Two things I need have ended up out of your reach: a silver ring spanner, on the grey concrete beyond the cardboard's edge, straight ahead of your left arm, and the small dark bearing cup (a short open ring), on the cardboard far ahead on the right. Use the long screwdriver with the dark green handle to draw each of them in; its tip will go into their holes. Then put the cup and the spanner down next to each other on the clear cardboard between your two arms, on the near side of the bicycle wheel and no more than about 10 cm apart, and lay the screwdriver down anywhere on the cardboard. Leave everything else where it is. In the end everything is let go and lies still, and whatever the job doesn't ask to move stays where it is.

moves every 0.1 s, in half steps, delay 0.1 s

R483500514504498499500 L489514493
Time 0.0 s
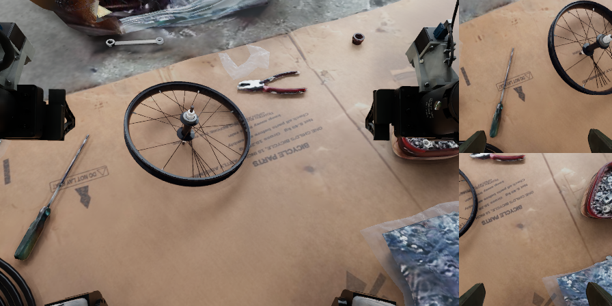C560 R571598319499590544600502499092 L434595323500588547600500499092

R464502528508496501500 L479528486500504500500
R444502541513494500500 L468542479500506500494
R434502546514496502500 L466544473503510500494
R450500536511500501500 L477534477504512499500
R451502538511502501493 L480534478506514498495
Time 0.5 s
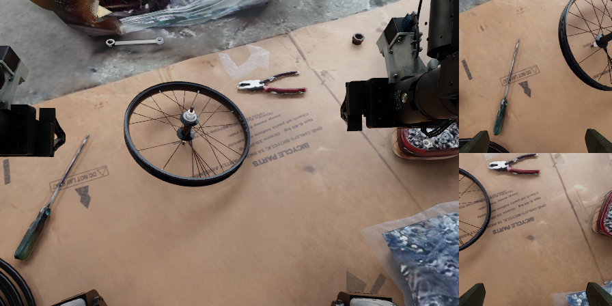C560 R559599327494585552600503507092 L427605318500590544600500500087

R446504545513502500493 L477538480506516498495
R435506550513500500500 L473544475506516498500
R456506534508502501500 L484530482506516498500
R459506535510502500500 L485530484507516499495
R452504542513500500500 L479534483507516499495
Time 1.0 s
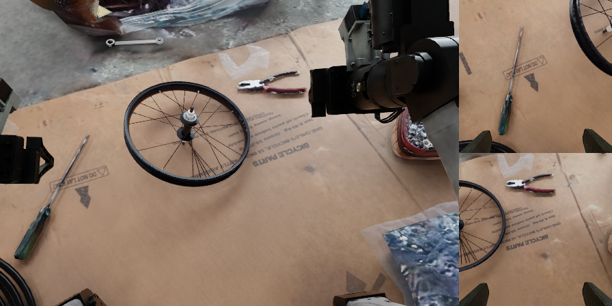C560 R548599336492580559599503510086 L420613314503590544600500495080

R437504549514498499500 L473544478507514499500
R454508536507500499500 L481532485507514499500
R455508537510502500493 L483530485507516499494
R449502545513500500493 L478534484507516499494
R435504550516498501500 L471544479507514499500
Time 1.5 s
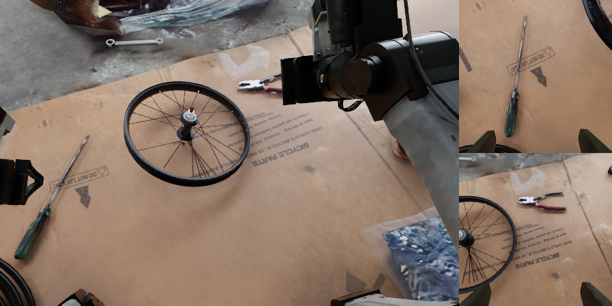C560 R536600346488574566599502515079 L413622309505590543600499491073

R453506537510500500500 L482534486506514498500
R454504536512500499500 L481538489506514498495
R449500542514500499500 L476542488506514498495
R435504550514496499500 L470552481505514496500
R453506537509498498500 L480538488505514496500
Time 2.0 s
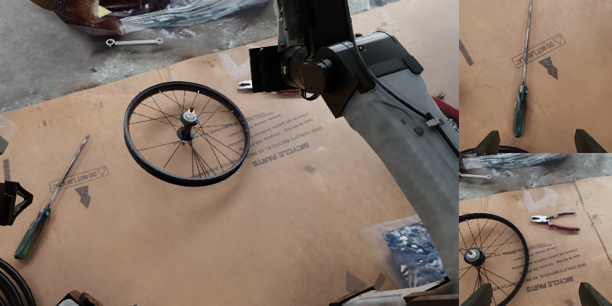C560 R523602355485568572598501520079 L407631304507590543599499487069

R452498540513498500494 L483534491506514498500
R446482547520498502494 L481532492507512499500
R432482553521496501500 L477540487506510498500
R448484541516498501500 L485530491506510498500
R448478543516498501500 L489524493508510497494
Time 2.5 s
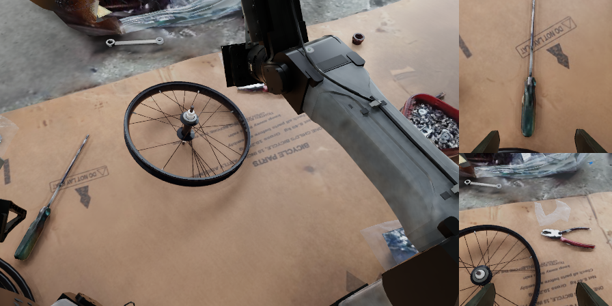C560 R512606363482563575597499524074 L402639300509590542598499482069

R442470550521498501500 L491522495509508498494
R429468558525496503500 L488526494508508497500
R446480542517496499500 L493520498505506496500
R448480541517496499493 L498510501506506498500
R441472548521494501493 L502504503506504498500
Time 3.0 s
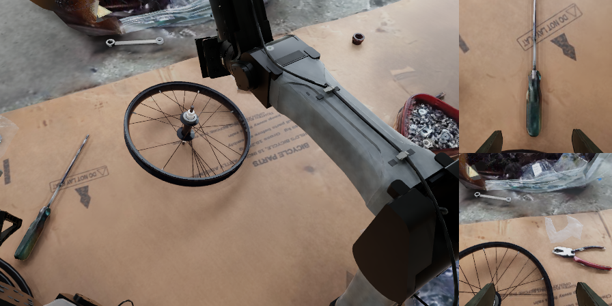C560 R501607373479556580596498527071 L399643298510590542598499478063

R426470555524492502500 L502502503508502497500
R442480540517494499500 L504502505508500497500
R444482539516496498500 L504502505508500497500
R440474547520496500500 L504502505506500495500
R426470555524494502500 L504500505506500495500
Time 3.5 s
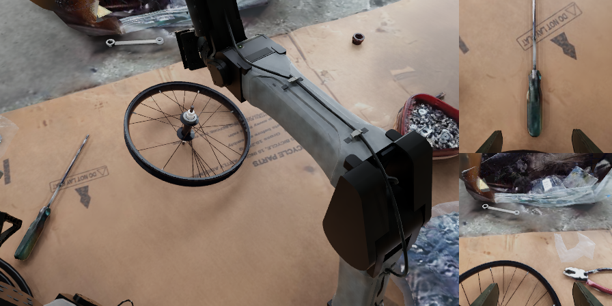C560 R489606382475547584595496531068 L399643298510590543597499478063

R444478539517494499500 L504500505505500496500
R449484535516494498494 L504500505506500498500
R451476535517496499494 L504500505506500498500
R450472534518496501500 L504500505505500496500
R454478528516496501500 L504500505505500496500
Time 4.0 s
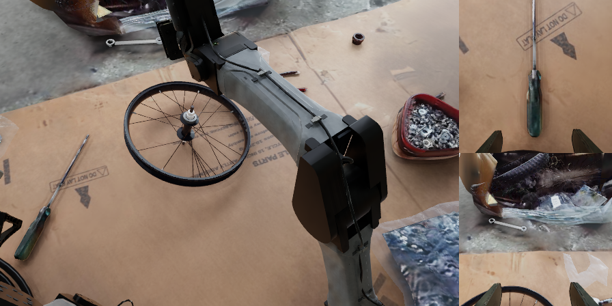C560 R479607391471540587594493534062 L399643298510590543597499478063

R466480519513498500500 L504500505506500498500
R472478516511498501500 L504500505506500498500
R474474515511498501500 L504500505505500496500
R474474515511498501500 L504500505505500496500
R473478514511498501500 L504500505506500498500
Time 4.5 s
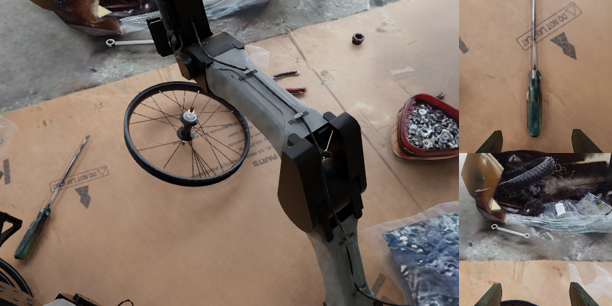C560 R475607394470537588593492536062 L399643298510590543597499478063

R471480512511498501500 L504500505506500498500
R471480512510498503500 L504500505505500496500
R476480511510498503500 L504500505505500496500
R481478508508500501500 L504500505506500498500
R485478504508500501500 L504500505506500498500
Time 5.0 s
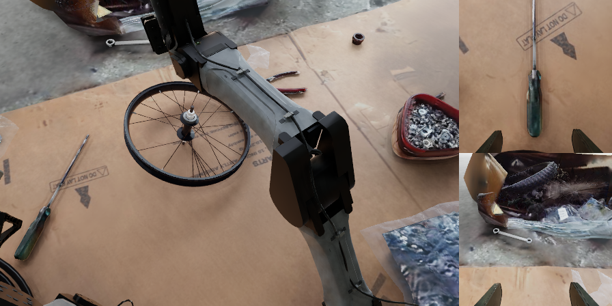C560 R472607396468535588593491537062 L399643298510590543597499478063

R487478503507500502500 L504500505506500498500
R488480501506500501500 L504500505505500496500
R488480501507500502500 L504500505505500496500
R488482501506500501500 L504500505505500496500
R488484501 L504500505505500496500
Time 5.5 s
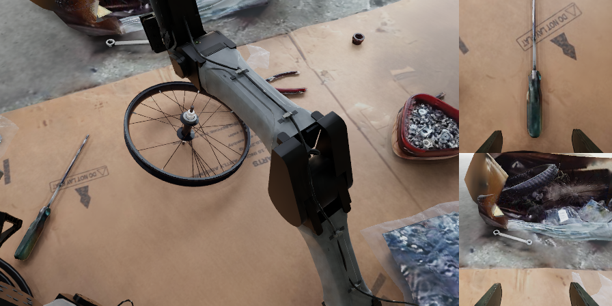C560 R472606397468534588593491537062 L399643298511590543597499478063

R488484501 L504500505505500496500
R490484500 L502500503
R490486500 L502500503
R490484500
R490486500
R490486500
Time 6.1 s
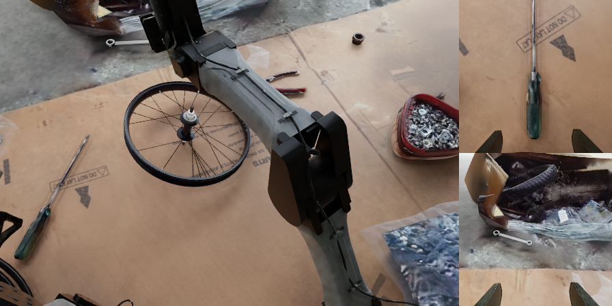C560 R472606397468534588593491537062 L399643299511589544597499478063

R490486500
R490486500
R490486500
R490488500
R491488502
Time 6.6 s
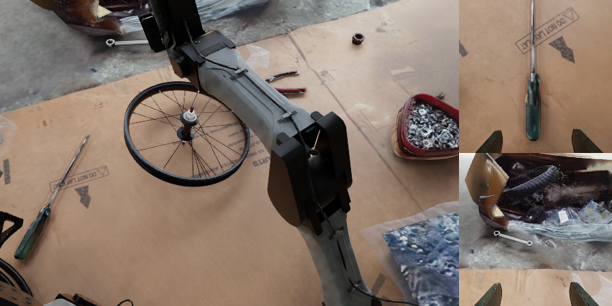C560 R471606397468534589592491537062 L399643299512589545597498478063

R493488501
R493490501
R493492501
R493490501
R493492501
R493492501
R494492499
R494492499
R494492499
R494492499
R494492499
R494492499 L500518503
R496492501 L499534508
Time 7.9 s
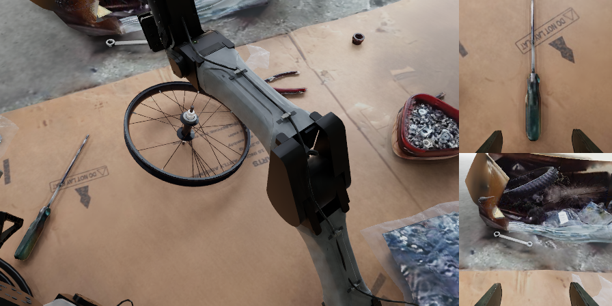C560 R470605396468533589592490537062 L399643299511588545597499478063

R498494501 L503558510496500498493
L505570514494500499493
L508574514493500498494
L510566513490500497500
L509556508490500497500
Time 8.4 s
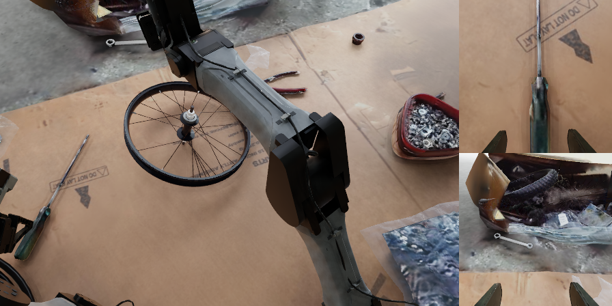C560 R470604397468532589593490537062 L398657302511588545597500477054

L506536505492498499500
L505530504493498501500
L504528505493498501500
L505530504493500501500
L506526501494500499500
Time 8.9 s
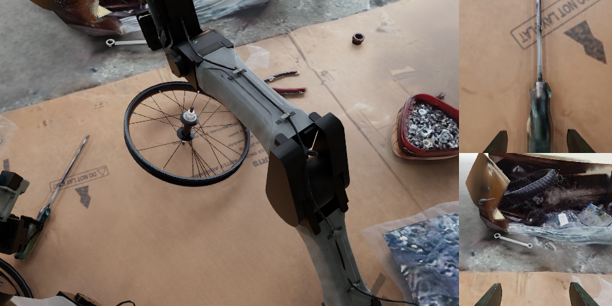C560 R470604397468532589593490537062 L399664303511589544597499477054

L504520502494500499500
L504518502
L502518503
L505520504
L505516504
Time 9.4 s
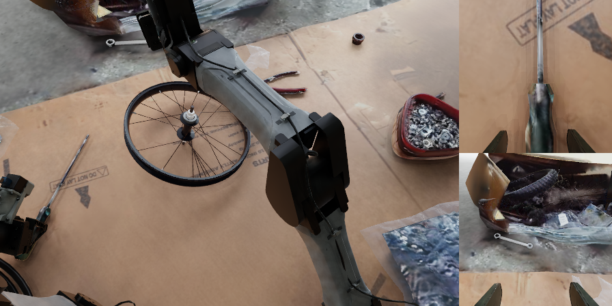C560 R470604397468532589593490537062 L399668303511589544597499477054

L506512501
L504506502
L503504500
L501504502
L501504502
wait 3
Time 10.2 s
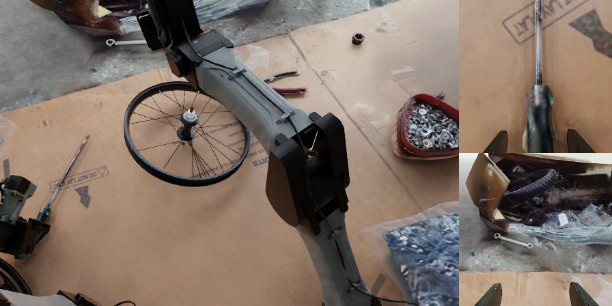C560 R470604397468532589593490537062 L399669303512589543597498477054

hold
hold
hold
hold
hold
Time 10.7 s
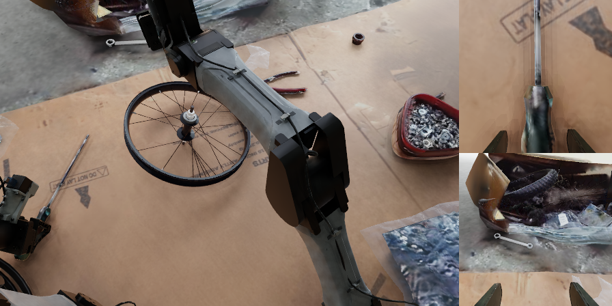C560 R470604397468532589593490537062 L399669303512590542597498478054

L500498503501500502460
L500498503501500502460
L500498500500500500468
L502498499500500500472
L502498499500500500472
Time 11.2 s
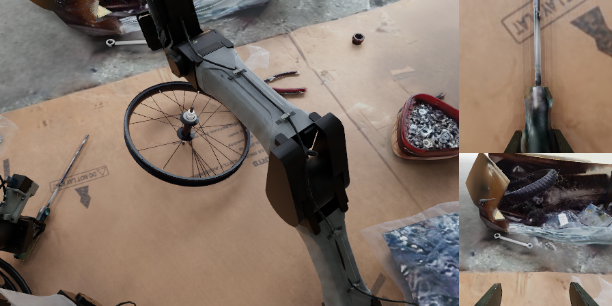C560 R470604397468532589593490537062 L399669304511590542597499478029

L502498499500500500472
L502476506499498496490
L504454512498494491490
L500422526499490488490
L486394544504486492490
L484376558506480488490
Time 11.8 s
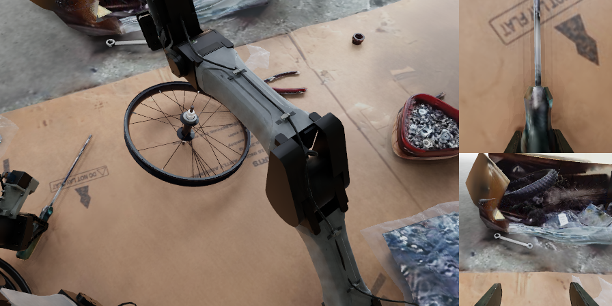C560 R470604397468532589593490537062 L402660305520591536597486482029

L493372566505476484490
L505382578504472476490
L514396586505470471490
L520420588503468465490
L528436588501466462490
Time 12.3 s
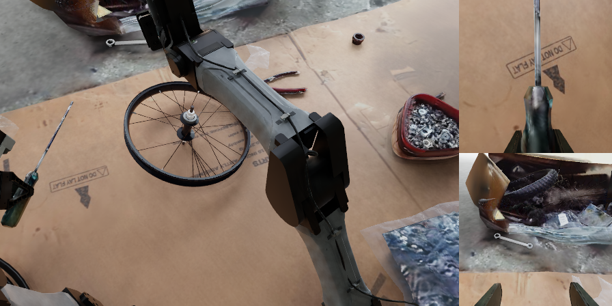C560 R470604397468532589593490537062 L403643318527590536596473496029

L524450570503472468490
L525450572503470468490
L528446575500470464490
L526450569503474468490
L528448572501474466490
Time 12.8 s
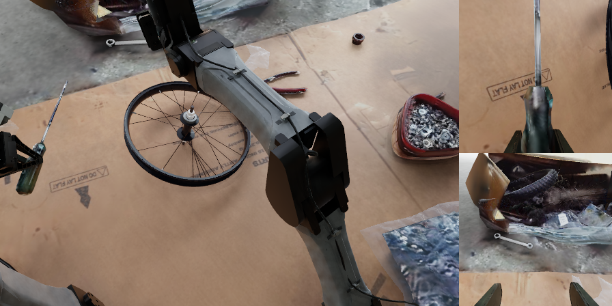C560 R470604397468532589593490537062 L407637331537585537589456513029

L531446575502472463490
L526448569503476468490
L531446569502474463490
L532444574501472462490
L529448566501478466490
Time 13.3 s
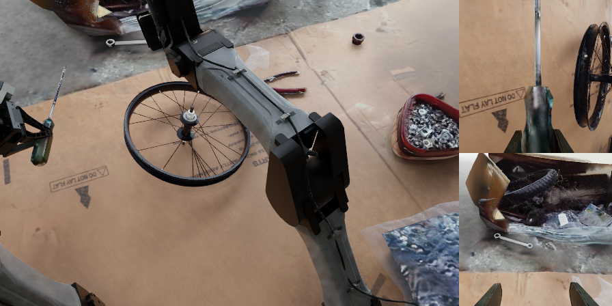C560 R470604397468532589593490537062 L411631344545580540577442528029

L533446565500476464490
L534442573501474462490
L530446565500478464490
L533444565501476462490
L532442571499474460490
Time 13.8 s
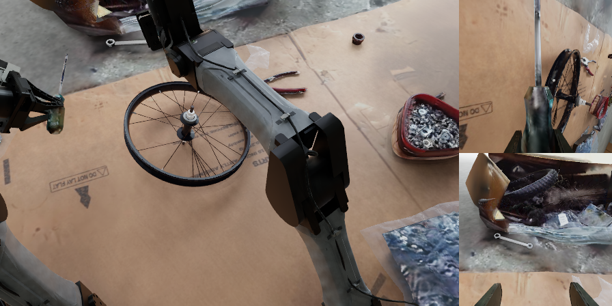C560 R470604397468532589593490537062 L416626356553573544561432540029

L531444562500478464490
L533440568501478462490
L532438571499476460490
L529444563502478463490
L534442563499478460490
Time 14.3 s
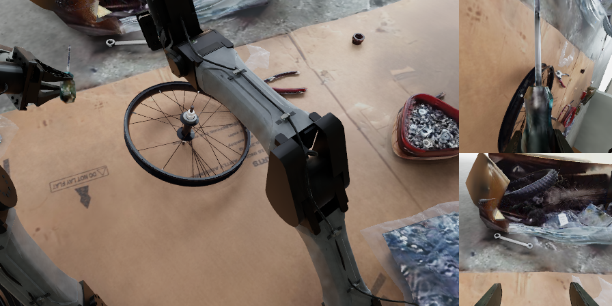C560 R470604397468532589593490537062 L421620370558564551541424550029

L534438567497476457490
L530442558498480461490
L533442558494480459490
L533440565494478456490
L529444556496482462490
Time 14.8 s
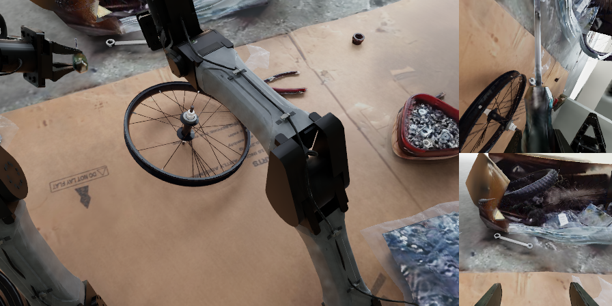C560 R470604397468532589593490537062 L425614383560554559518419556029

L533450555492480458490
L530452565494478456490
L522458548495484464490
L522474548488484461490
L518480562492482461490
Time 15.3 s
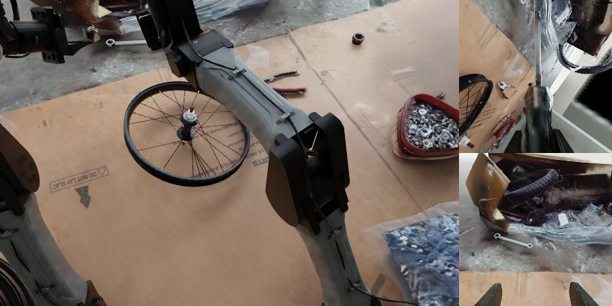C560 R470604397468532589593490537062 L429611395561544566494420560029

L514492570494480459490
L514506563488482459490
L509514544486486465490
L503518536485488471490
L500510533491488479490
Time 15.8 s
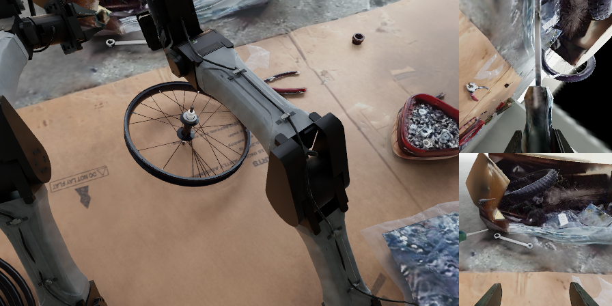C560 R470604397468532589593490537062 L431614408561534572471426560029

L499502531495490484490
L498498527497492487490
L498492520500494490490
L496484518502494493490
L499480518504496495490
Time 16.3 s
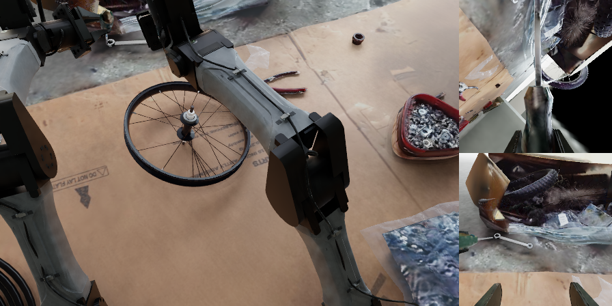C560 R470604397468532589593490537062 L430619412559532574461432562029

L500484520504496495490
L499486521505496496490
L497486522505496496490
L496478518506496498490
L497474512507498499490
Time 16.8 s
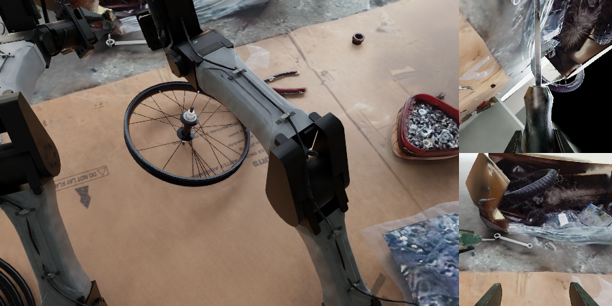C560 R470604397468532589593490537062 L430622415559532574457435562029

L496470508508498501490
L498470507508500501490
L498472507508500501490
L499472506508500501490
L499472506510500503490
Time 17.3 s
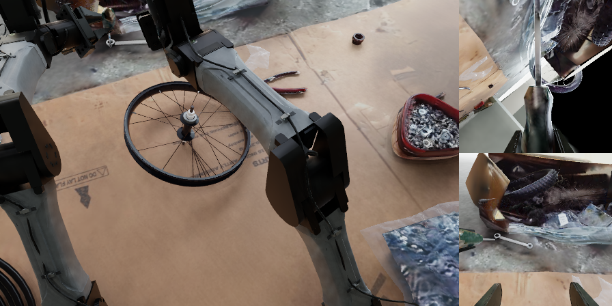C560 R470604397468532589593490537062 L430621415558531575456434561029

L498474504507500502490
L500476503507500502490
L498476504507500502490
L500478503507500502490
L500476503507502502490
L500478503507502502490
L500478503507502502490
L500478503507500502490
L500478503507500502490
L500478503506500501490
L500478503
L500478503507502502490
L501482504507502502490
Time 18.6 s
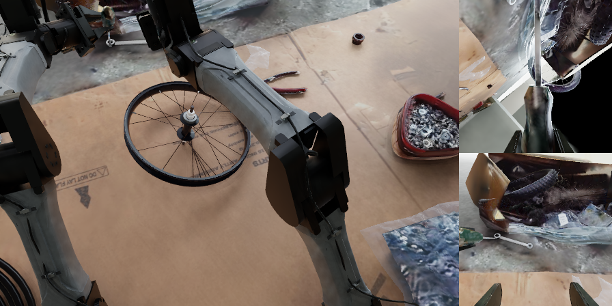C560 R470604397468532589593490537062 L430621415558531575456434561029

L501486507507502502490
L502492509507502502490
L501496512508502504490
L501494512510502503490
L500494510510502503490
L502496509507500502490
L501498504
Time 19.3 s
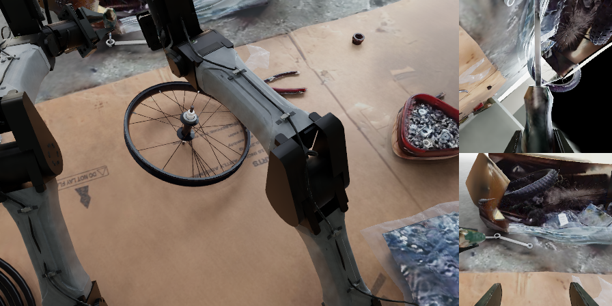C560 R470604397468532589593490537062 L430622417558529576456432559029

L501498504
hold
hold
hold
hold
hold
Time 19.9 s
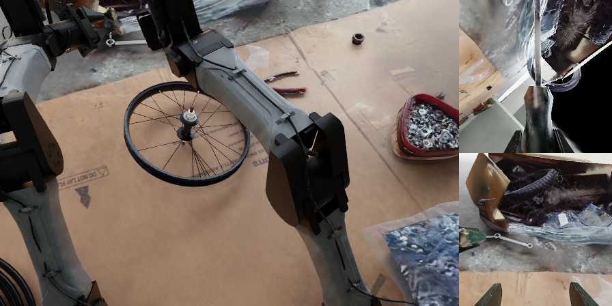C560 R470604397468532589593490537062 L431622417558529576456432559029

L498496501
L498494501
L498492501
L498494501
L498494501
L498494501
L500496503
L496500505
L496502508504500502490
L495504509507498502490
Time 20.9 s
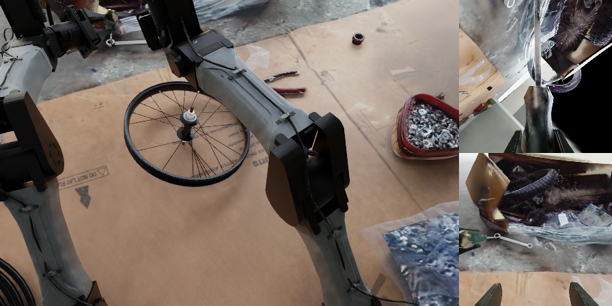C560 R470604397468532589593490537062 L431624418558529576456432559029

L493500511507498502490
L495506509
L495516506501498502490
L495514509
L495510506
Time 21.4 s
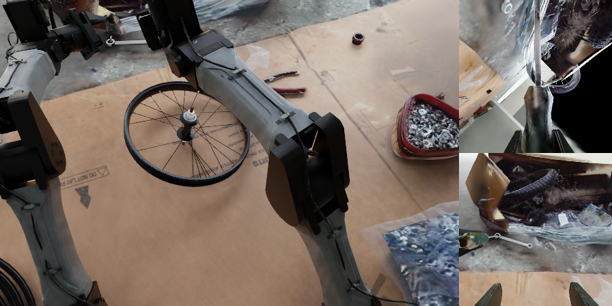C560 R470604397468532589593490537062 L430626420557527577457430556029

L496512505
L498512504498498501490
L497510502
L498506501
L498506501
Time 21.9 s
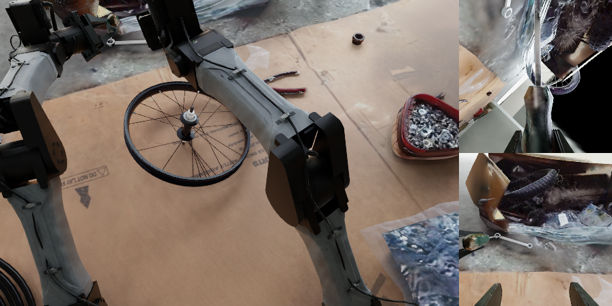C560 R470604397468532589593490537062 L429628420557527578457429556029

L498506501
L498506501
L498506501
L498506501
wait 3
L496502498
L494502495
L487504490498500497490
L482504486
L477504480
L472504474495500496490
L465502464494500495490
L457498458491498495490
L451494450489496493490
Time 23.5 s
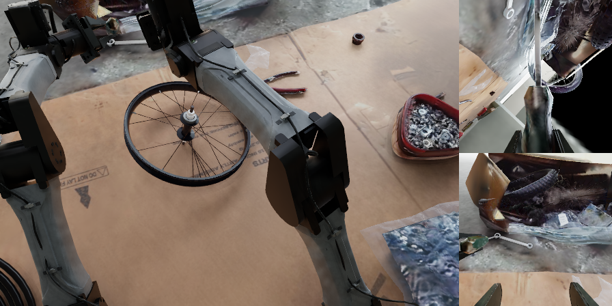C560 R470604397468532589593490537062 L428629418559527576460428557029

L445488446488494491490
L446486441487494490490
L449484438487494490490
L457484435487494490490
L463484433487494490490
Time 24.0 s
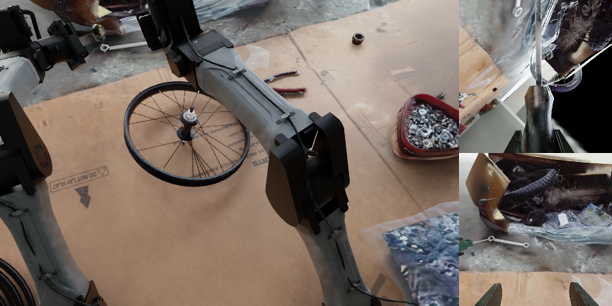C560 R470604397468532589593490537062 L422628410559529576458431559029

L472484431488496491490
L477482432488496491490
L487482431490496490490
L493482432489496489490
L500484432487498487490
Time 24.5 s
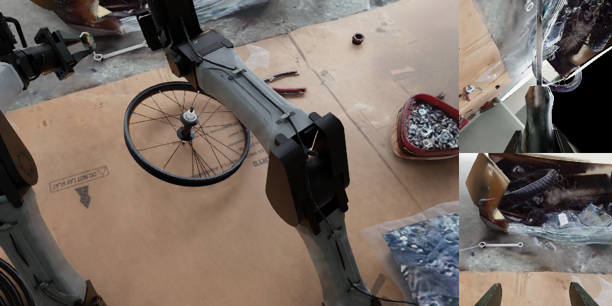C560 R470604397468532589593490537062 L419626400558532575456434561029

L506482432489498489490
L511482433489498489490
L513482439490498487490
L511484449490498487490
L510486454491498489490
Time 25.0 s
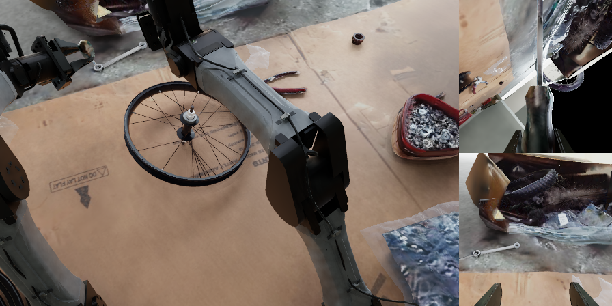C560 R470604397468532589593490537062 L422625392558533574455437563029

L510486457491500489490
L511486459491500489490
L509488463494498489490
L511488461494498489490
L512488463493500488490
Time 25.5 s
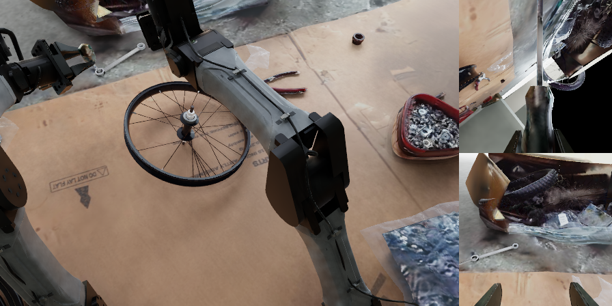C560 R470604397468532589593490537062 L423624389558534574454438564029

L512486463491500489490
L510488467493500491490
L508488471494500489490
L508488474495500491490
L506490475494500489490
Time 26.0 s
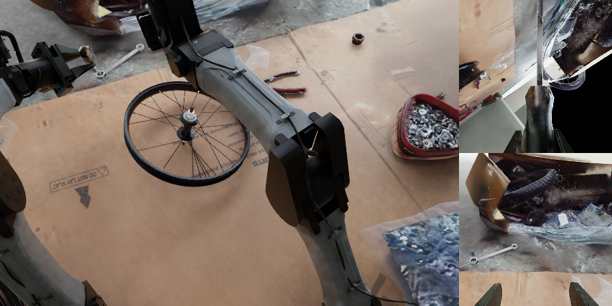C560 R470604397468532589593490537062 L424624387558534574454439565029

L506490475494500489490
L506490475494500489490
L506490475494500489490
L506490475495500491490
L506490475494500489490
L505490481495500491490
L504492482495500491490
L502492483497500492490
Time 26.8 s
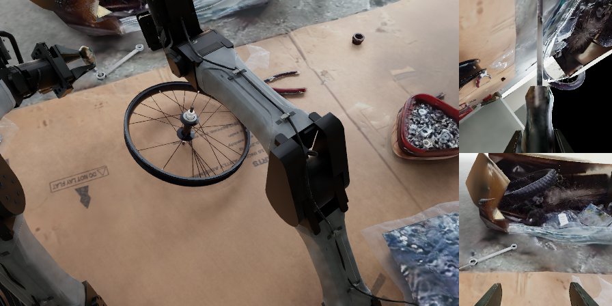C560 R470604397468532589593490537062 L424624386558534574453440565029

L502492483497500492490
L502492483497500492490
L503492485497500492490
L503492485497500492490
L503492485497500492490
L503492485497500492490
L503494485497500492490
L502494486497500492490
L500496490
L499496493
L499498493
